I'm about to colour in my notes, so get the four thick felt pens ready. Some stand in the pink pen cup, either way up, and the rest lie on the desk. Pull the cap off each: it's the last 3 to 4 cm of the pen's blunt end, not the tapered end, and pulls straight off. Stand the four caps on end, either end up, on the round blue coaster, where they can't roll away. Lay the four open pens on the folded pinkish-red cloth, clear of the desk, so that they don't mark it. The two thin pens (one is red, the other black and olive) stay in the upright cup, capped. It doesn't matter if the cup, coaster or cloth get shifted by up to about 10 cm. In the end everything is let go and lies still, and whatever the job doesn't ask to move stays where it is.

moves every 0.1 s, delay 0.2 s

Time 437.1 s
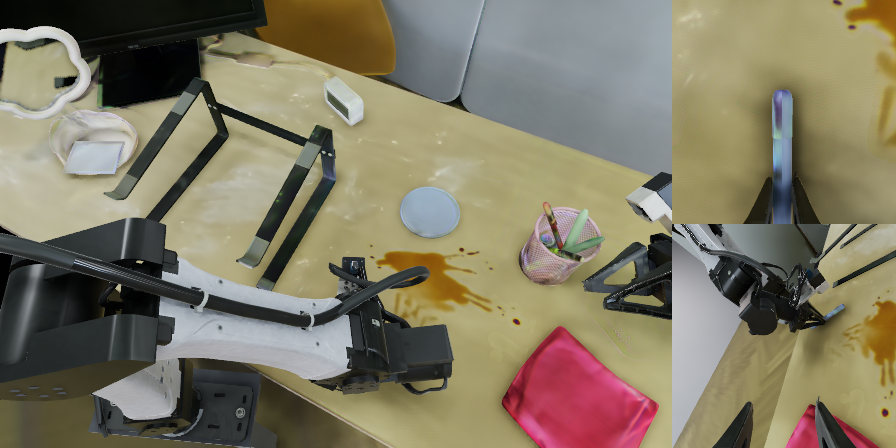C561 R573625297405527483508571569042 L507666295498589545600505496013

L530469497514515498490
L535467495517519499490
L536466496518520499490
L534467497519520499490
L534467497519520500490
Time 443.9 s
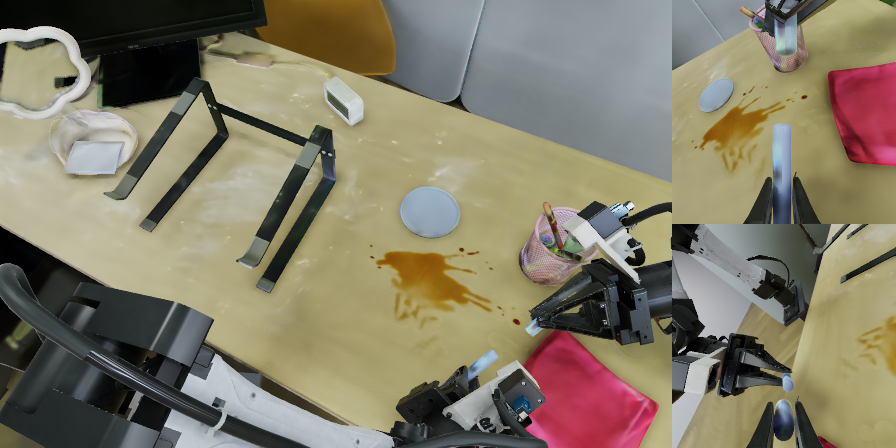C561 R558632292405527483508573568013 L540647278546551572567534433013

R506490502503499501490 L495496494502500497490
R506490502503499501490 L495496493502500497490
R504488502504499502490 L496495495501499497490
R502488502504499503490 L498494496501499497490
R501489502503499503490 L500494496501500496490
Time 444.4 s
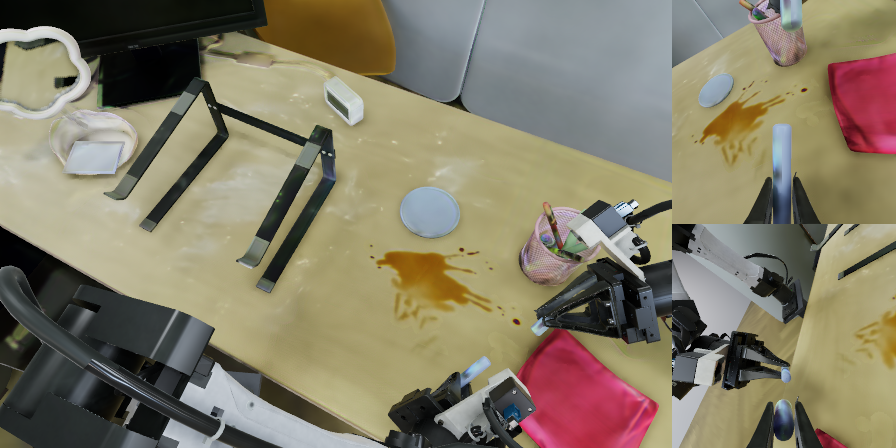C561 R560632293406528483509573568013 L538648277546551572566534434013

R501490502503499502490 L501493496501500496490
R501490502503499502490 L501493496502500497490
R501492501503500502490 L501493496502500496490
R501495500 L501493497501500497490
L501495499
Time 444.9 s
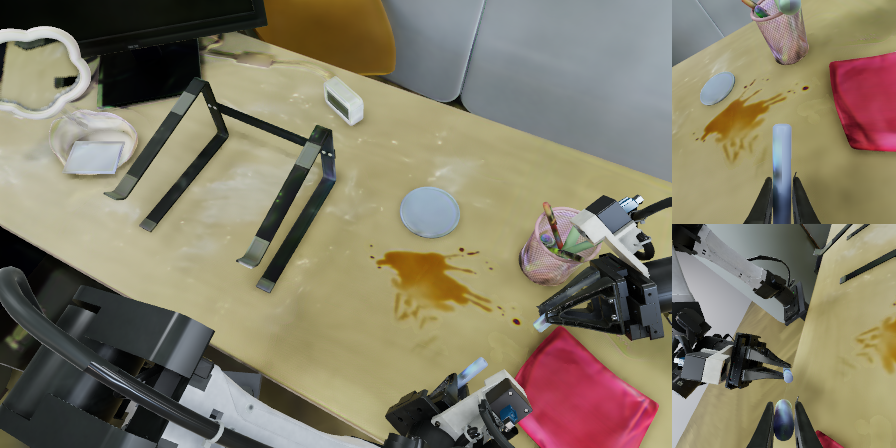C561 R560629293405526483507572569013 L538648276547550573567534434013

L501496500
L501498499
hold
hold
hold
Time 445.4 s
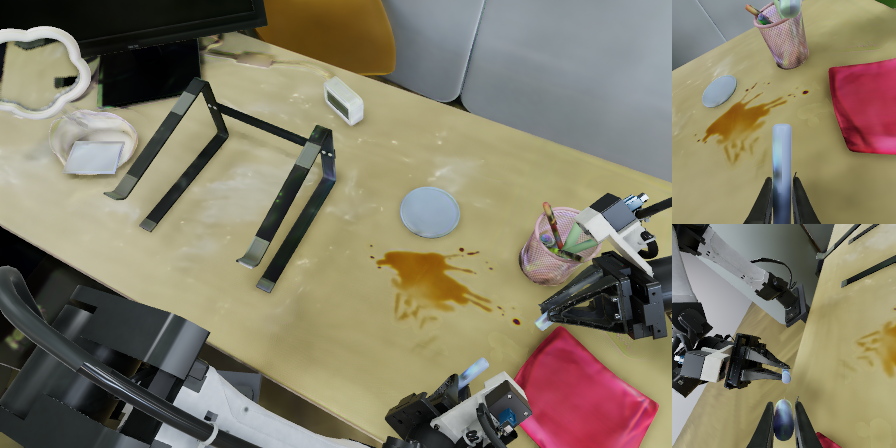C561 R560629293405526483507571570013 L538646276547549573568533434013

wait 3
R495501513501501497490 L511500497497501500490
R490501526502501494490 L520501495495501501490
R485500539505502492490 L527504493492502502490
R483502543508503490490 L529512493490503506490
R483504544510503489490 L528519495489504509490
R487504534510503492490 L520519497491503508490
R487507536511503490490 L520519496490504508490
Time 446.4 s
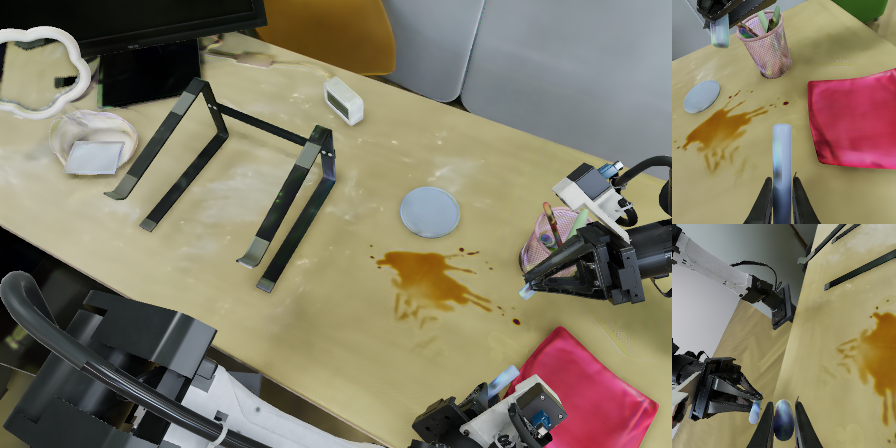C561 R556628305409538485517569571013 L548644273550554568568524431013

R486511539510504486490 L522519495488504509490
R484511543511505486490 L524519495487504508490
R485513546512506485490 L526520494486505508490
R485516546512506483490 L526521493485505509490
R487517541511505484490 L523521494486505509490
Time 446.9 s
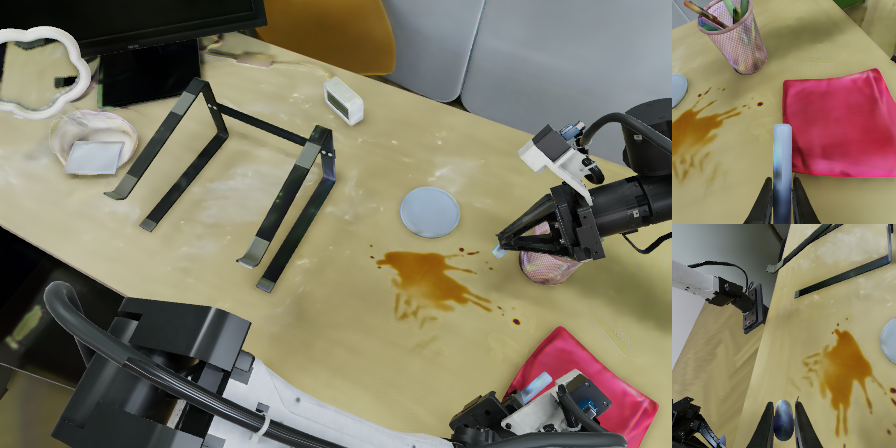C561 R550629321416554494530556577013 L558645271549566557565516425013

R487521540512505483490 L524522493485505508490
R486523541511505482490 L525522492484506508490
R487523536510505484490 L523522493486506507490
R487527534510504483490 L524523493485506508490
R486531533510504481490 L526524492485506508490
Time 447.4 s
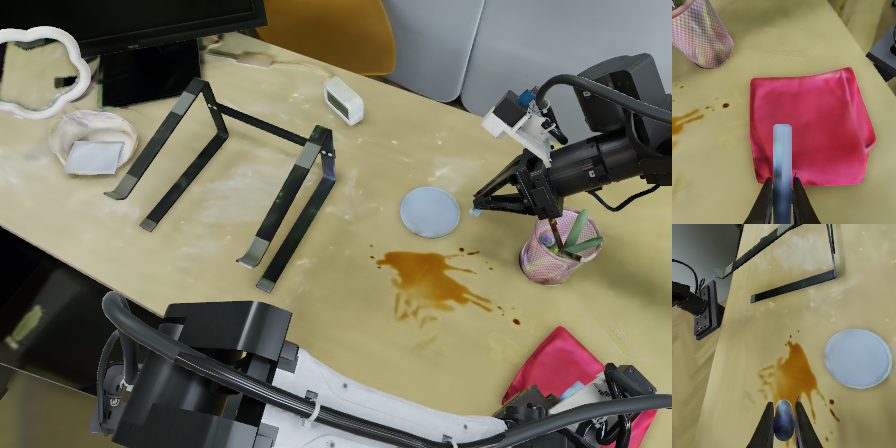C561 R546633336426567507544540580013 L567647269548576544562506421013

R485530531509504483490 L525523492485505507490
R487534531509504482490 L525525491486505507490
R487536531508504482490 L527526491486505507490
R486537533509504482490 L530527491485506506490
R488543530508504483490 L524529493488505506490
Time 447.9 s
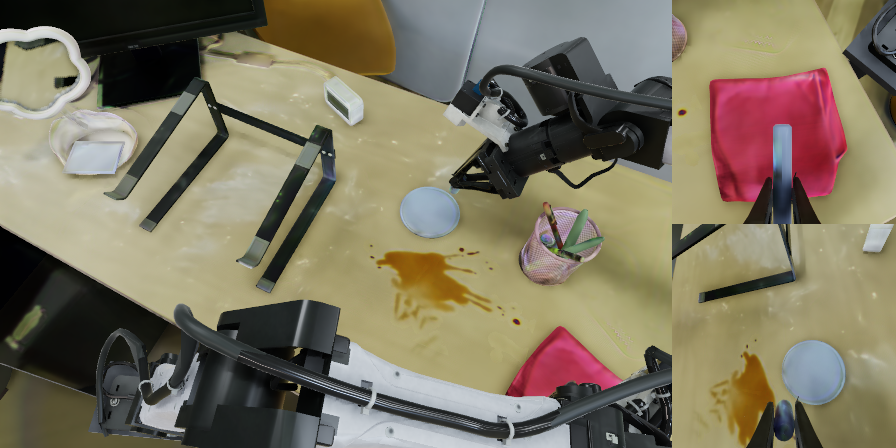C561 R541640349441579518554522582013 L577650266545584530559497419013

R490545526507504484490 L518528495491504505490
R492544520506503485490 L514526495494503505490
R494538514505503487490 L510523497495503504490
R495534507503502490490 L508523499496503504490
R496530502502501493490 L506523501497502504490
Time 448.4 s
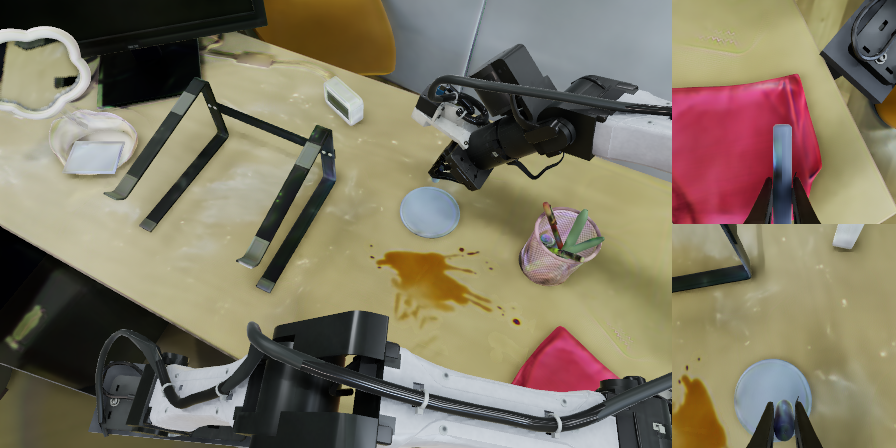C561 R538653360455585528560505580013 L585654263544587521557491418013

R496529499501500494490 L505522502498502503490
R496529497500500495490 L503523502498502504490
R497530494499500494490 L503521503498502504490
R498532493498500494490 L503522503498502503490
R499534492498500494490 L503522503498502503490
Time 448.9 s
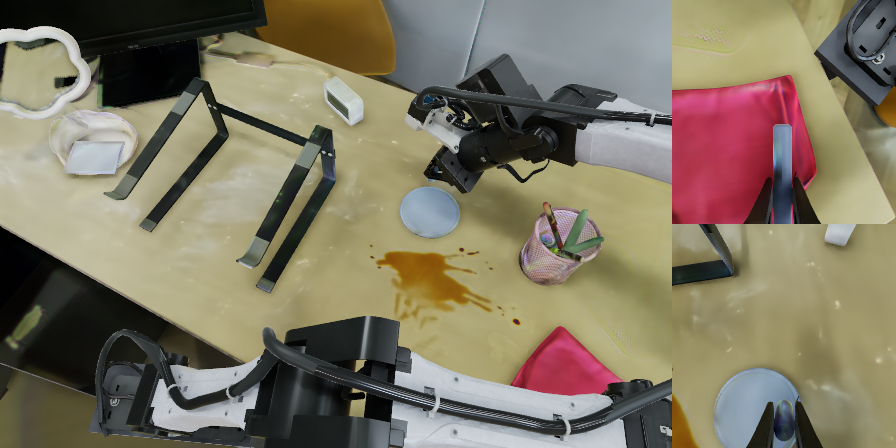C561 R537655362457585531560501580013 L587656263544588520556490418013

R499535492497500495490 L502523503498502503490
R501537490497500494490 L502524503498502504490
R501539489496499494490 L501526503498502504490
R502537488496499493490 L501525503498501504490
R502534488496499494490 L501522503498501504490
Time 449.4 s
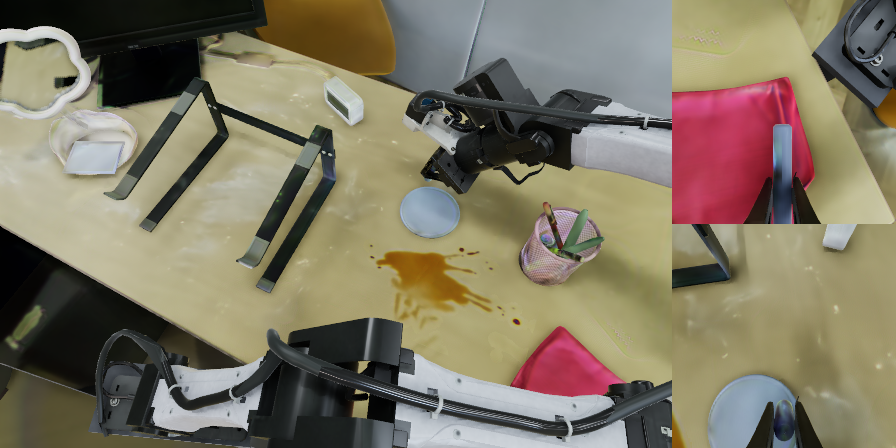C561 R536657363456584533561500580013 L587657263544588519556490418013

R502532489496500494490 L501521503498501503490
R501531489496500494490 L501520503498501503490
R501529489496500494490 L501519503498501503490
R501529489496500494490 L500518503499501503490
R501526490496500495490 L500511502
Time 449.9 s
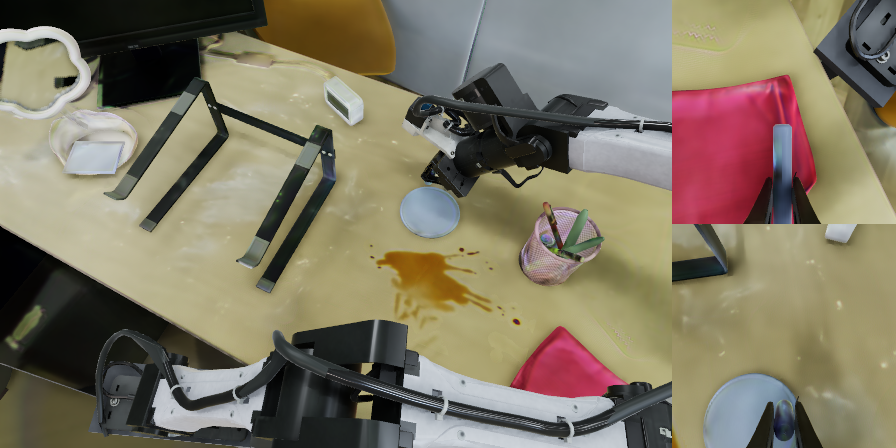C561 R536660362458585532560500580013 L587661263542589519556490418013

R502518493497500496490 L501503501
R502507498
R502503500
R502502500
R502502500
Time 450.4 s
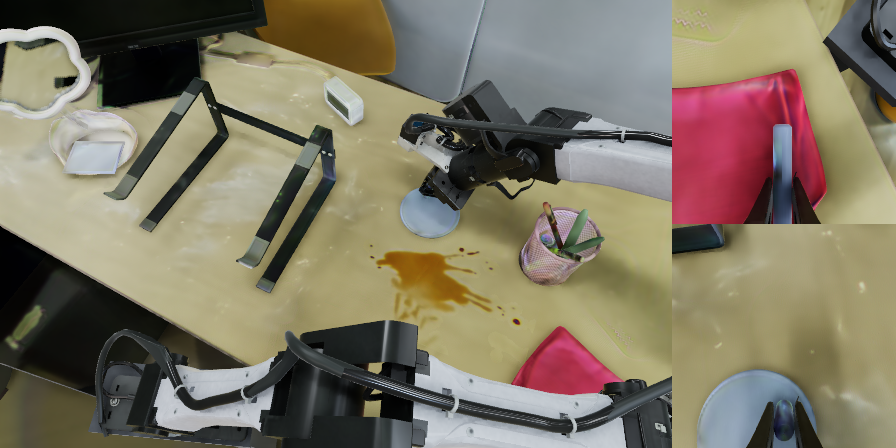C561 R536665360460587530560500580013 L588663263542589518556490417013

R502502500
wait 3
R501501501500500500514 L499500500500500500514
R501501501500500500512 L499500500500500500512
R500501501500500500509 L499500500500500501510
R497494503
R496489503502500503500
R496489503502500503500
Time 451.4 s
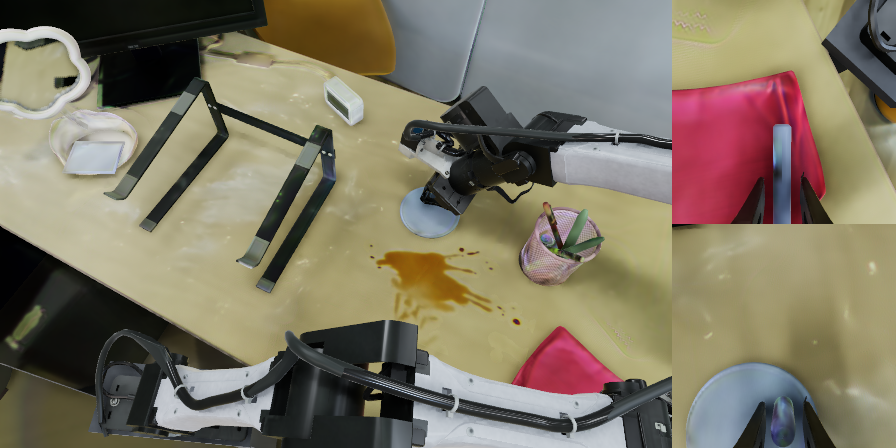C561 R538668359463589528560499580024 L588662263542589518556490417024

R496480503502500503500 L499492500
R497472502 L500484500
R497452502502500503500 L500469504501500497500
R495431505503499505500 L499458507502500493500
R501427498505497508517 L491457517505500491500
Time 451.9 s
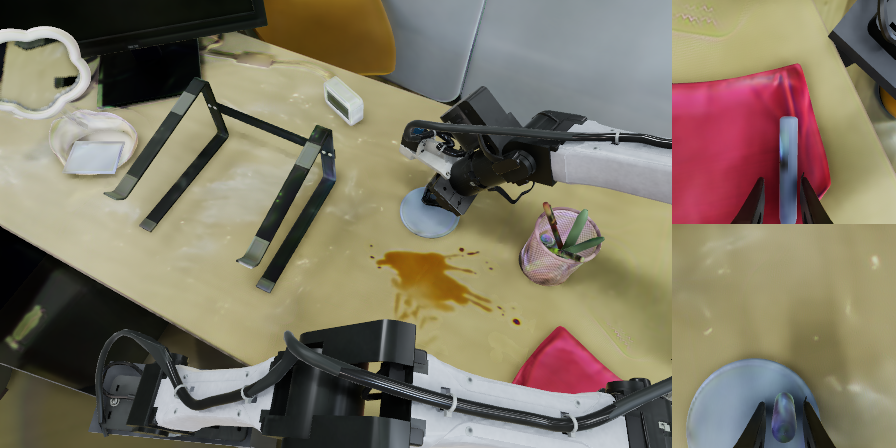C561 R539668358466590526560500580024 L586661264539590518556492417024

R508431488507495511517 L484454526508500488500
R517441476505493511509 L481457532509500486500
R523455470503491510500 L477465534511499488500
R527466469502491510500 L475472534512499489500
R529471468501490510500 L475475532513500489500
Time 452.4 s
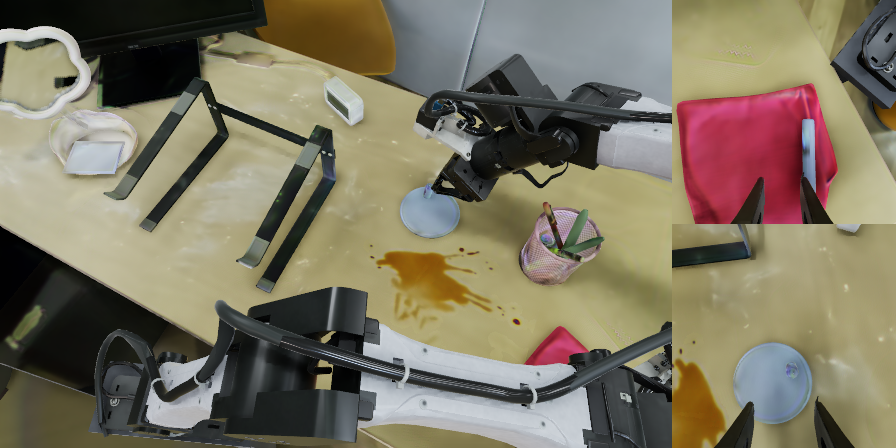C561 R544648351456585528556501583041 L580650273552582524555490417024

R519476477500492507500 L482479523510500492500
R518474476501490509500 L482478523510500492500
R520474472502489510500 L482477525511500490500
R527473466502488511500 L476477529512499490500
R518473476502490510500 L483478523509499492500
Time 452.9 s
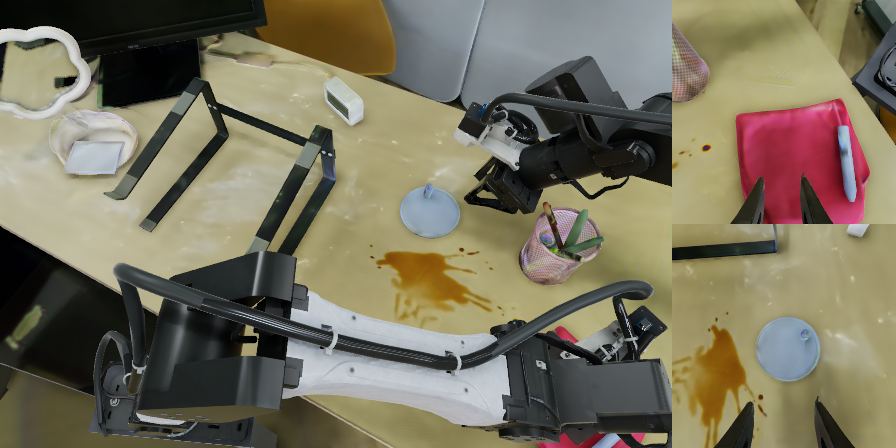C561 R552644343449582524549505587041 L573647281560573532553493416024

R517472475502489510500 L483479522510499492500
R519476470502488511500 L482480524510500490500
R526476465502487512500 L476480529512499490500
R517476474502489510500 L481482523509499493500
R516475473503488511500 L482482524509499493500
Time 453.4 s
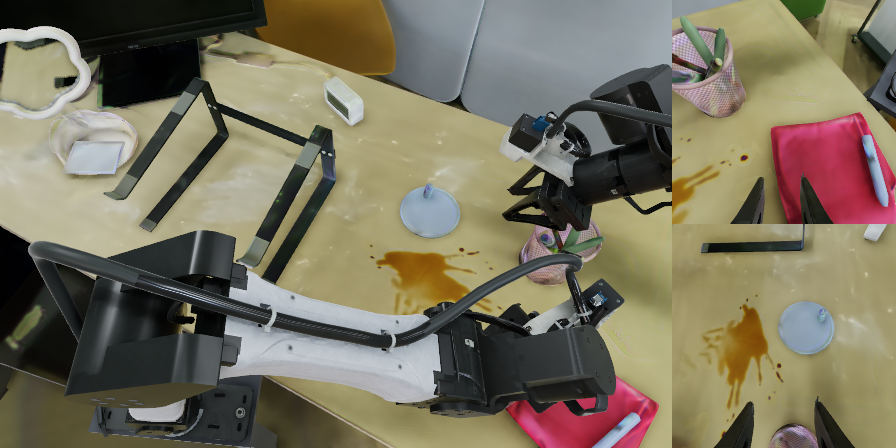C561 R563636332437576519539509592041 L565642292569560541553496415024

R520479468502487511500 L482482526510500491500
R526479463501486511500 L477482532511500491500
R518479472502489510500 L482486523508500494500
R516479470502488510500 L487488520507501496500
R520481466501488510500 L491490520506502495500
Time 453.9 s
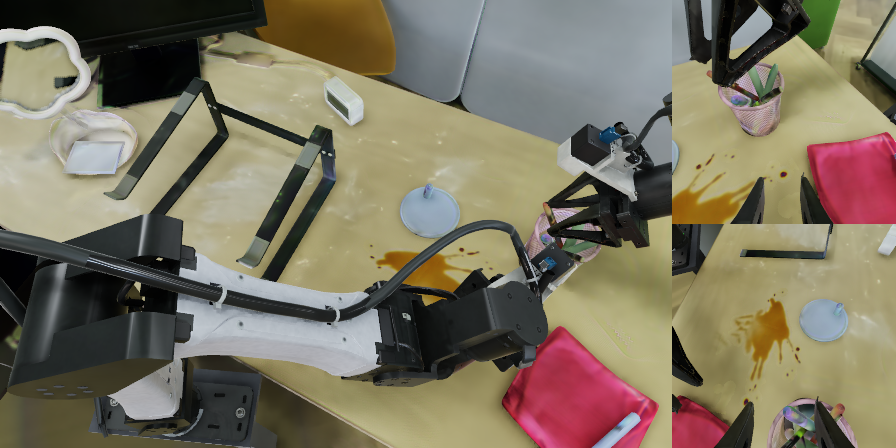C561 R571630324429569514529511595041 L559638303573548548555499417024

R526480462501487511500 L490489525506502494500
R517481471503489510500 L492491516505503495500
R516481470503489510500 L497492508504504497500
R519483467502489510500 L501494504503504497500
R522483466502490510500 L502494505502503497500
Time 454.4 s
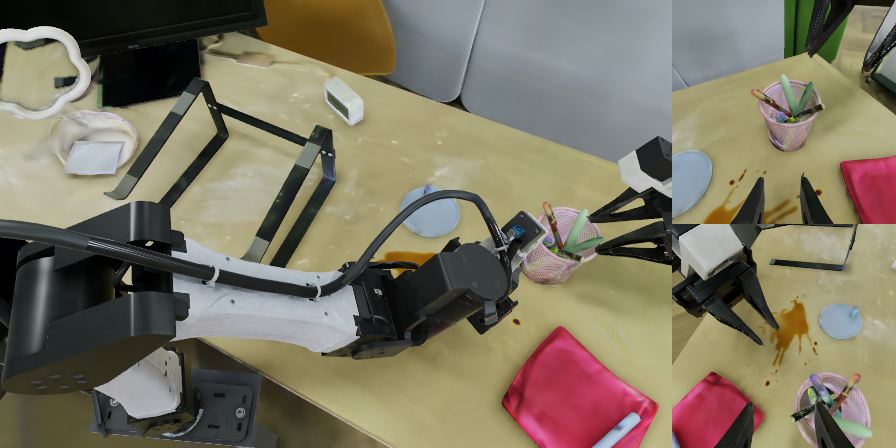C561 R579624315423563507519512597041 L556637312575541552556502417024

R517481471503490510500 L501498505501502498500
R513484475503491509500 L502501503
R511487478503492508500 L503503501
R509489480503493507500 L503504500
R508490482502494506500 L504501499
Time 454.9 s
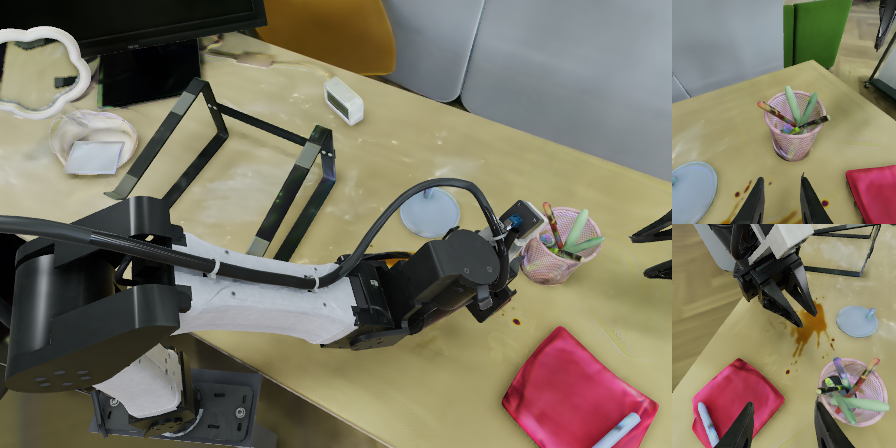C561 R587620306419559501511514598041 L557636315576538552555502417024

R506492484502495506500 L504499499
R505492488502496506500 L504498499
R505492487501496505500 L504497500
R505493487500496505500 L505497501
R505492488502496505500 L506497501
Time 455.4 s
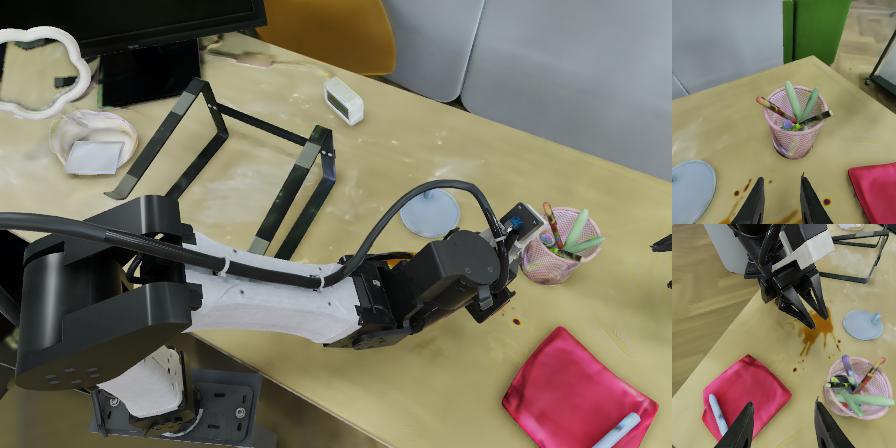C561 R590618302418557499508513599041 L557637315576539551555503416024

R504490490502497506500 L506497500
R502491492502497505500 L506494499
R500492493502498505500 L506492499500502497500
R499492494502498505500 L506492500500502497500
R499492494501498505500 L506492500501501497500
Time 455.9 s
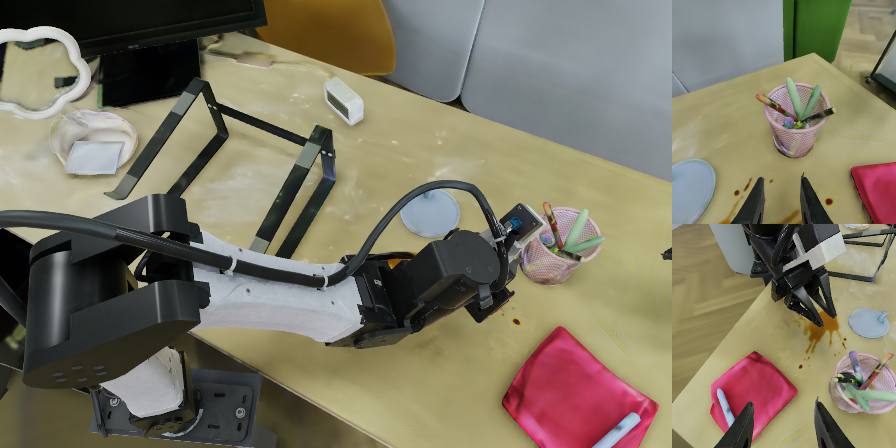C561 R592618300417556497506513599041 L557638316576540551555503416024

R499493495501498504500 L505493499
R500495496501499503500 L503495499
R500497497 L502497499
R500499497 L502498499
R500502498 L501499499
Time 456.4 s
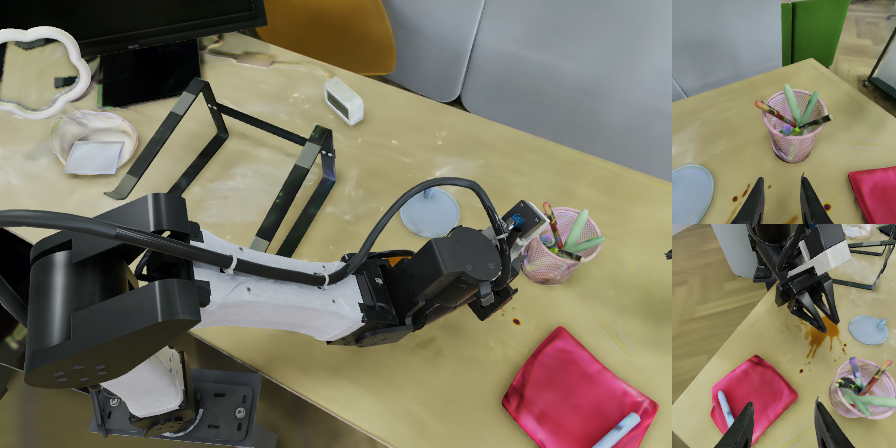C561 R591615299415553497504511599041 L558637316577538551554502416024

R500503500
R500502500
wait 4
L507504502
L513506505
L519508509
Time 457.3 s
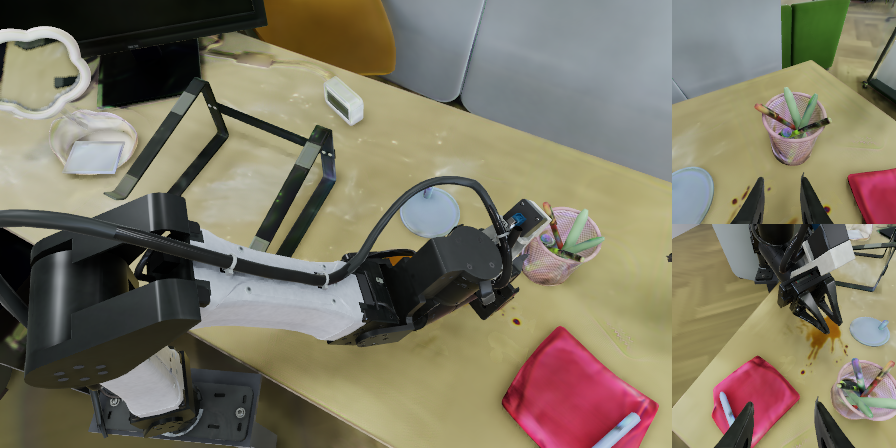C561 R591616299415553497504512599041 L559636316577537551554502416024

L522506511
L515503509
L512503510
L511502511
L512502512
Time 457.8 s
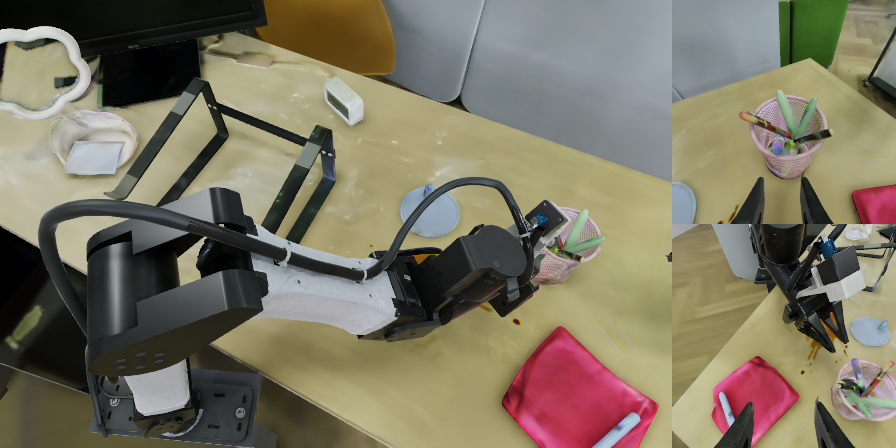C561 R591616299415553497504512599041 L566641318577538550554503416024

L510503511
L508502509
L507501508
L507501508
L507501508
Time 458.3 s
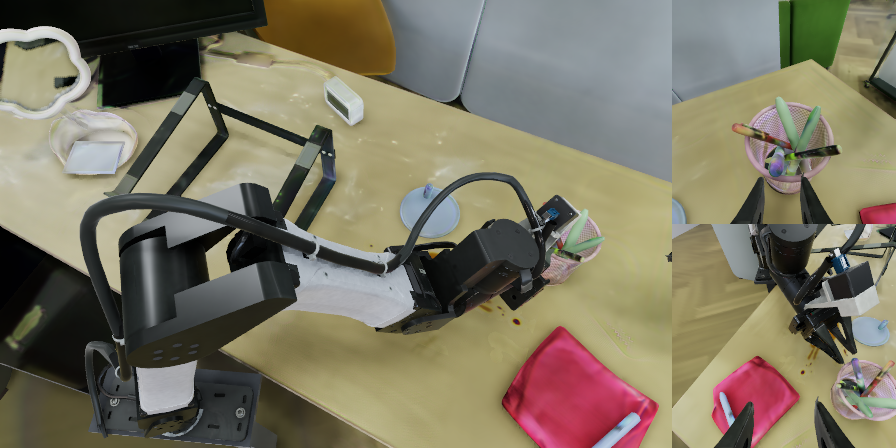C561 R591616299415553497504512599041 L570643321577538551554503416024

L507501509
L505501508
L503500506
L501500505
L500500504
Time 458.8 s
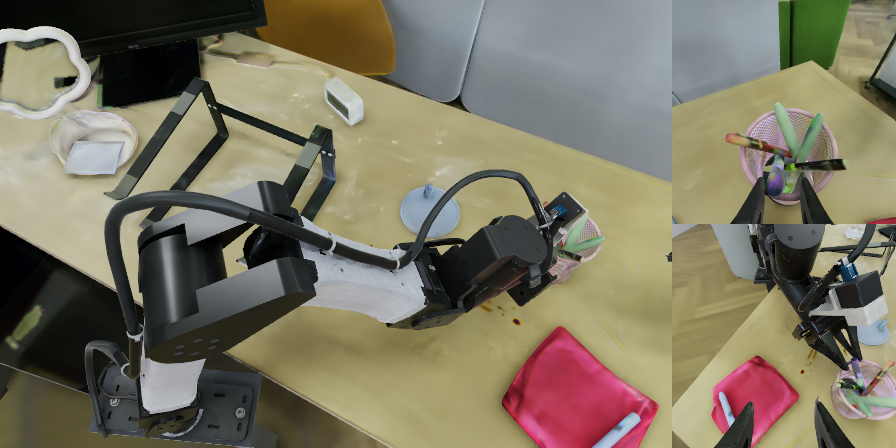C561 R591616299415553497504512599041 L573643323578538551554502416024

L500500504
L500500504
L500500504
L500499503
hold
hold
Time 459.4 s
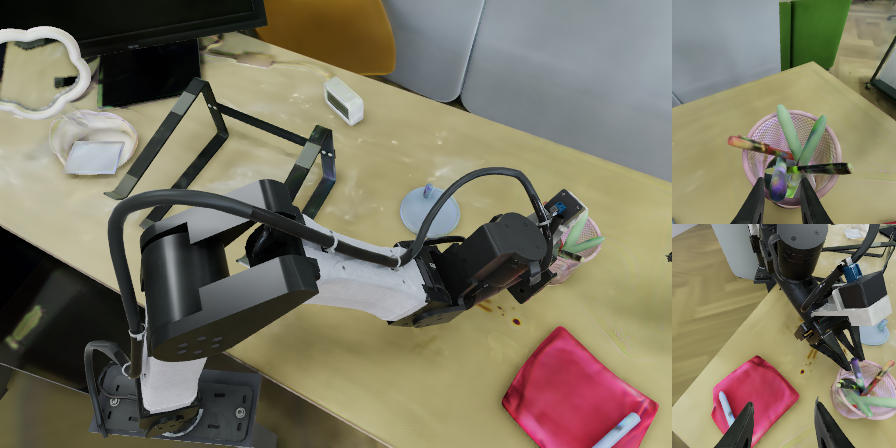C561 R591616299415553497504512599041 L573643324577538551554502416024

hold
hold
L499500500499500500475
L499500500500500500475
L499500500500500500488
L499500500500500500488
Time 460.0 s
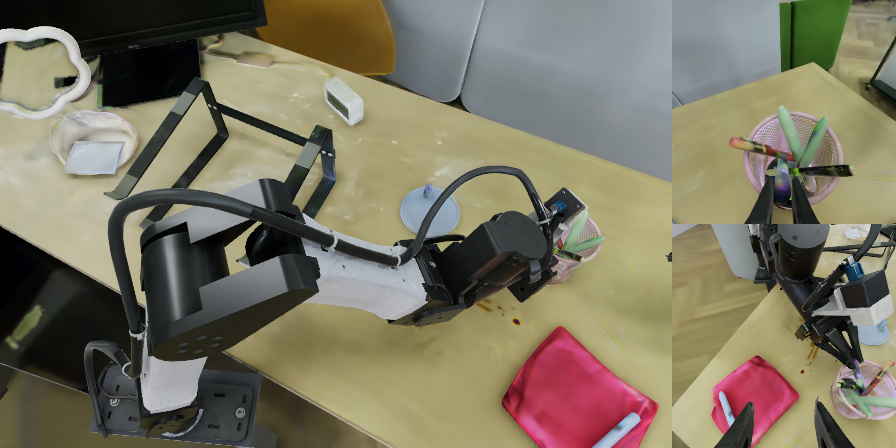C561 R591616299415553497504512599041 L573643324578538551554502416012

L499500500500500500488
L498495499
L496489499
L493482498
L491474497
L488466496
L486459495
L482452494500501495490
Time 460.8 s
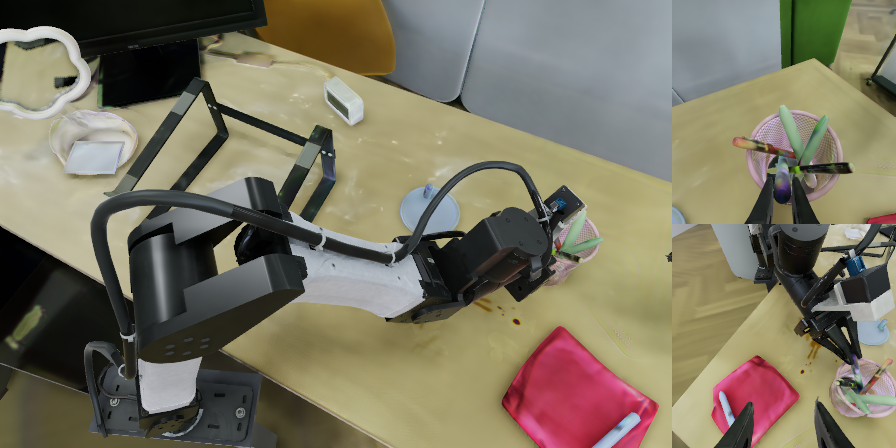C561 R591616299415553497504512599041 L571641323576541550554503416012

L478451493499502494490
L482466495499502495490
L482470496496503493490
L481473497493505493490
L478469497492507492490
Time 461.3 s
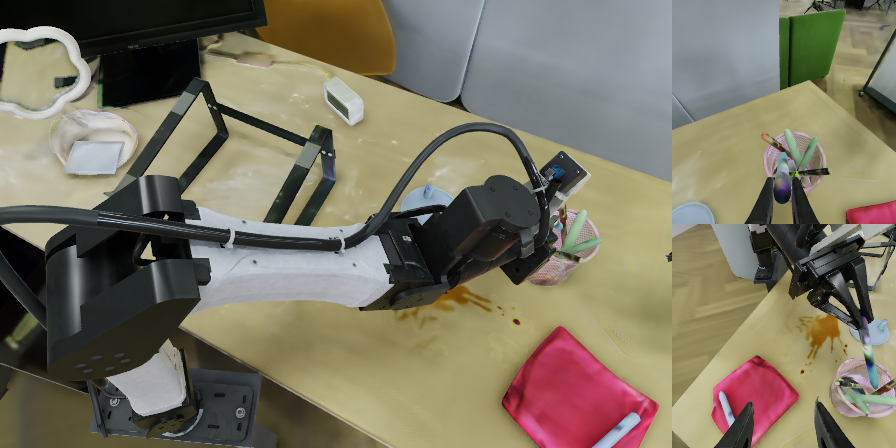C561 R591616299415553497504512599041 L566623322580535549552499415012

L481464485489509486490
L484468471487512483490
L489483457485514482490
L491493451484515482490
L493502461486511489490
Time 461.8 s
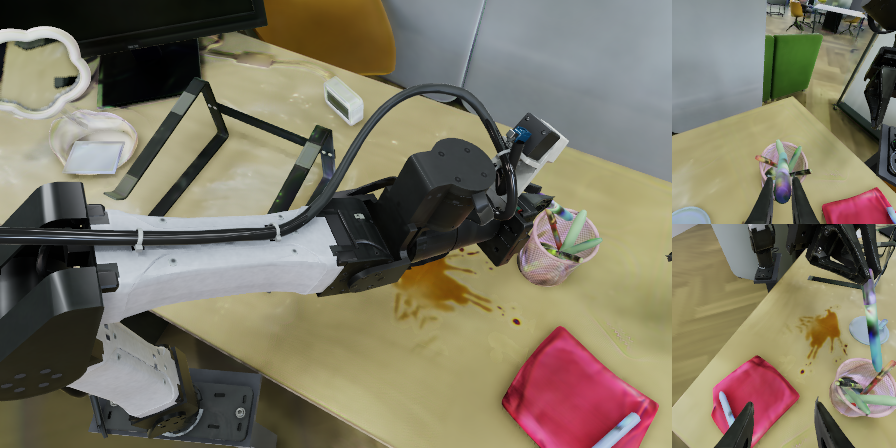C561 R591616299415553497504512599041 L559610318591522536540480411012

R492504500 L496505457487510491490
R484508499 L498502452488510489490
R476514496497500500500 L497501457490508491490
R475516495494502500500 L496503469492505496490
R477516495492503499500 L496501481495503497490
